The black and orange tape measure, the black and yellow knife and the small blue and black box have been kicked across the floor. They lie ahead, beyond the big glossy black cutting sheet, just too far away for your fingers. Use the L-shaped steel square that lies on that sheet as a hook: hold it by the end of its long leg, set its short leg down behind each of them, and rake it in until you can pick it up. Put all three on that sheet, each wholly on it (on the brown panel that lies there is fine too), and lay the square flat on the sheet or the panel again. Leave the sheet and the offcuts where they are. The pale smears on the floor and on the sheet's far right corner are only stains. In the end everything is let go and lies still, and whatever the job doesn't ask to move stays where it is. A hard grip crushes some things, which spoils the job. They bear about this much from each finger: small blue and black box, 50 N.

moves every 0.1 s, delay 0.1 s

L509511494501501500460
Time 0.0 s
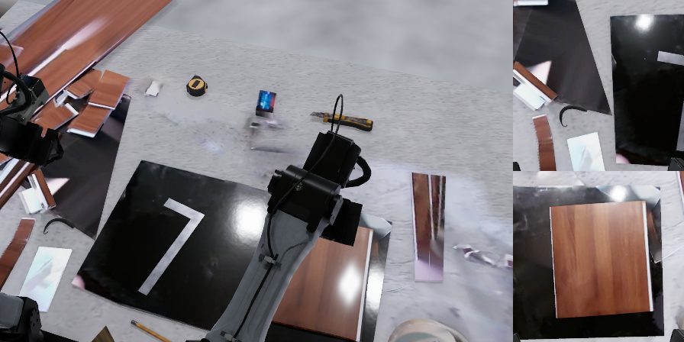C552 R527681366514589543595500470092 L398683406516588545595499468092

L517522488501502500460
L523527482502503499477
L515514486503500499495
L515514486503499498500
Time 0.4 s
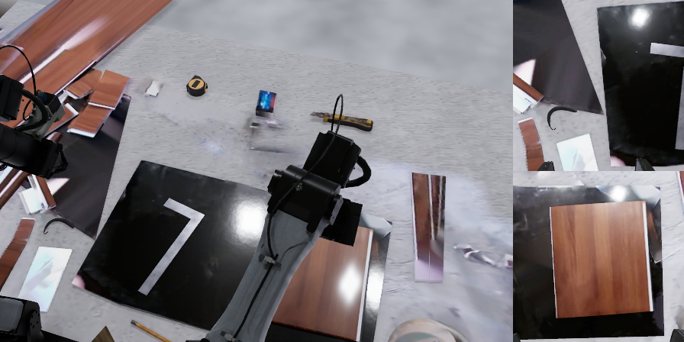C552 R527681366514589543595500470092 L404692402518588544593499463049

L518519487503499498500
L522526482502500499500
L514516487
L513516488502497499500
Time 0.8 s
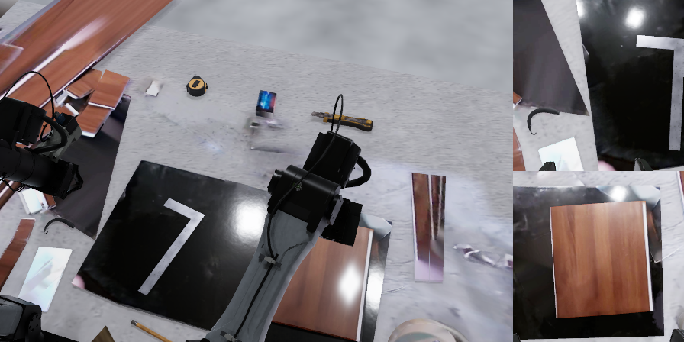C552 R527681366514589543595500470092 L411700397520588544591499459049

L516519488504498498500
L521526483503499498500
L513517488502497498500
L512517490502496499500
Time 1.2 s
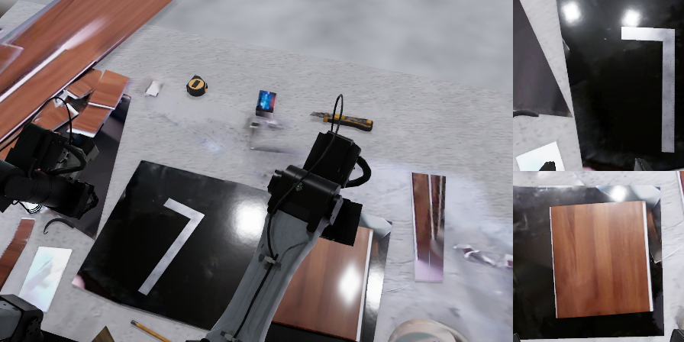C552 R527681366514589543595500470092 L418708392523586545590500456049

L516519490503497498500
L520526485503499498500
L512517490502497499500
L512516490502496499500
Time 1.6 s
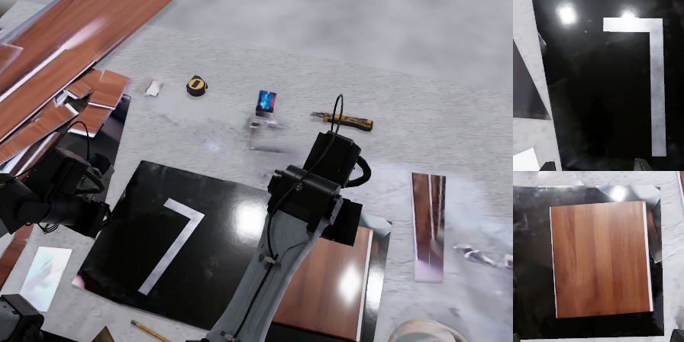C552 R527681366514589543595500470092 L424717387524586545588500453049

L517518490504497498500
L520526485503498498500
L511518490502497498500
L511517491503496498500
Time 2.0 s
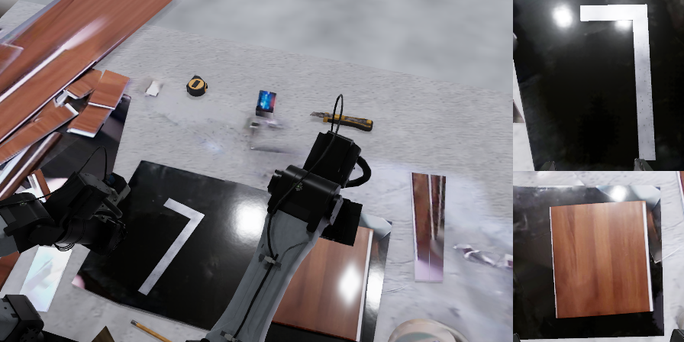C552 R527681366514589543595500470092 L430725382526585546587501450049

L517519491504497497500
L520526486503498498500
L511519491502497500500
L507522491502496500500
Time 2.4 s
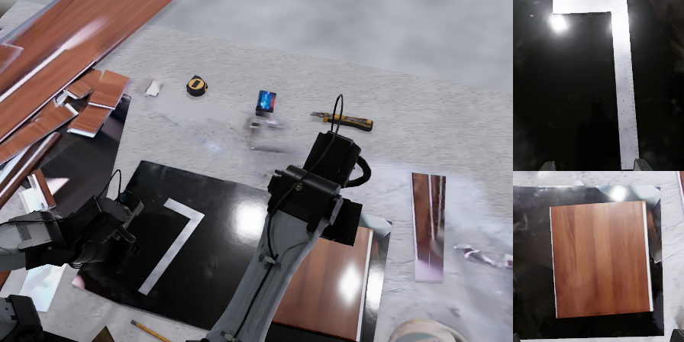C552 R527681366514589543595500470092 L436732378528584547585501448049

L508523491503496498500
L508528487502497499500
L504520491501497500500
L500515494501496500500
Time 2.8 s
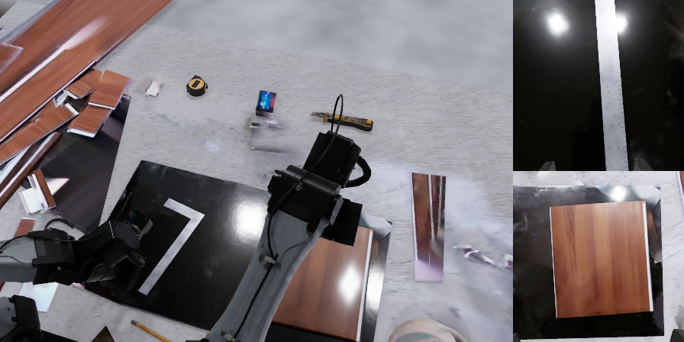C552 R527681366514589543595500470092 L439741373529583548585501447049

L499513496502496499500
L497514495502496499500
L497512496502496499500
L498508497501497499500
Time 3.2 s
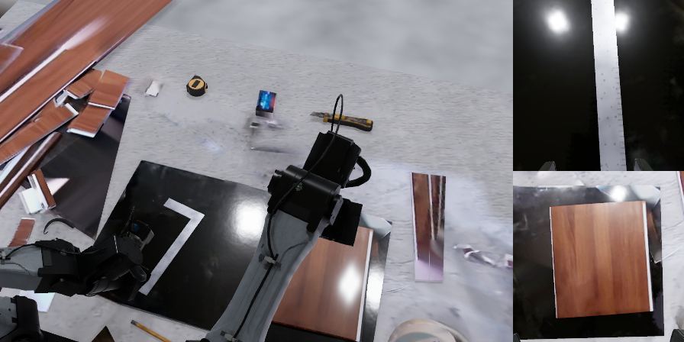C552 R527681366514589543595500470092 L439745371529583549585501448049

L499507498501497499500
L499506498501497499500
L499507498502497499500
L499507498502497499500
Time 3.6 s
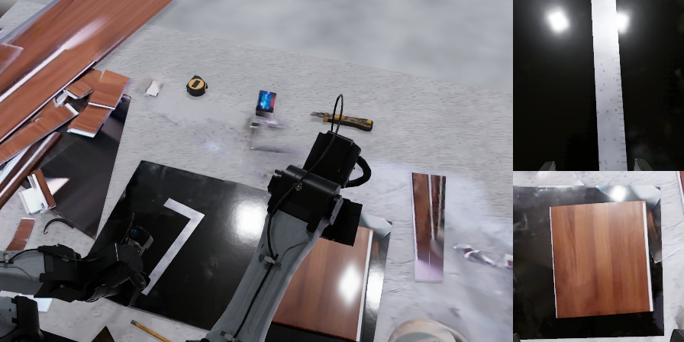C552 R527681366514589543595500470092 L438748370529583549586501448049

L499504499
L499501501
L500499502
hold
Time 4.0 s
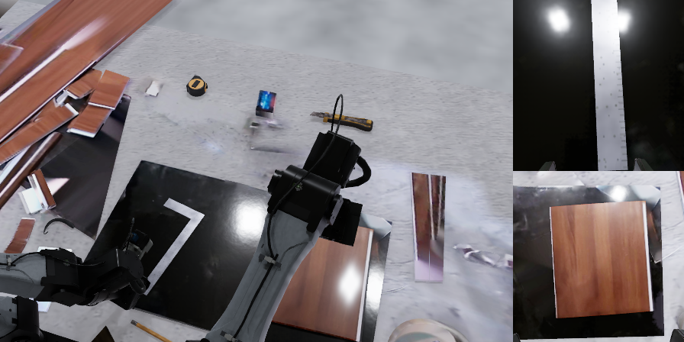C552 R527681366514589543595500470092 L438749369528583549586501449049

hold
hold
hold
hold
hold
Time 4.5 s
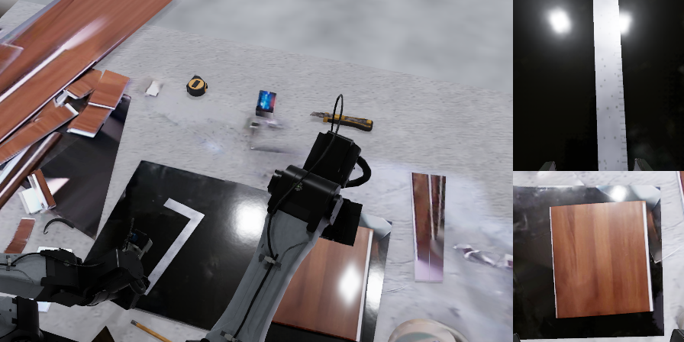C552 R527681366514589543595500470092 L438749370528582550587501450049

hold
hold
hold
L508505499503500498500
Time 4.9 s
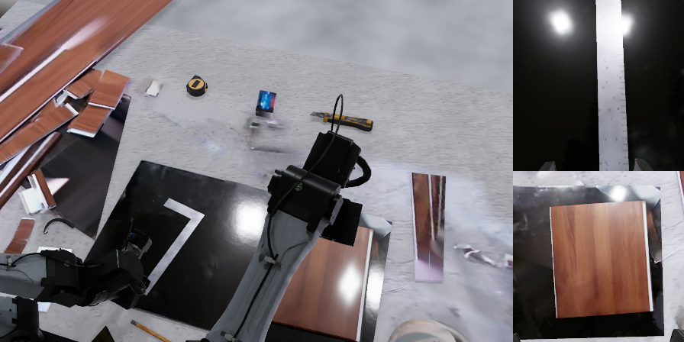C552 R527681365514589543595500470092 L438749370528582551587501451049

L514509499505499497500
L511511499505498498500
L503511501504497500500
L499510502502498500500
